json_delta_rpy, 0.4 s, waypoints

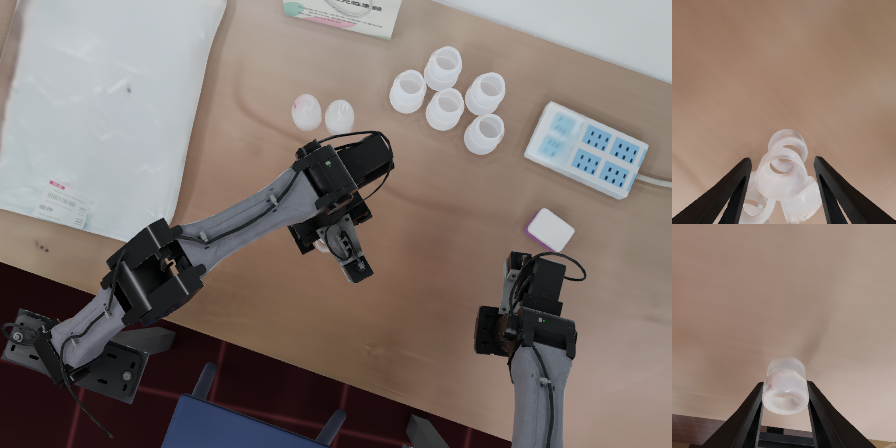R 249 -286 32, -2 2 -100, 21 -98 -2, 44. L 306 6 31, -24 -16 -96, -74 67 8, 68. Camera 208 -39 1412, 8 3 -100, 33 -94 0

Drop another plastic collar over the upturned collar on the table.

{"right": {"position": {"x": 0.0, "y": -0.4, "z": 0.0}, "rotation": {"roll": -0.1, "pitch": 0.0, "yaw": 0.0}, "grip": 0.36}, "left": {"position": {"x": 0.6, "y": 0.1, "z": 6.0}, "rotation": {"roll": -0.5, "pitch": -0.7, "yaw": 0.2}, "grip": 0.74}}
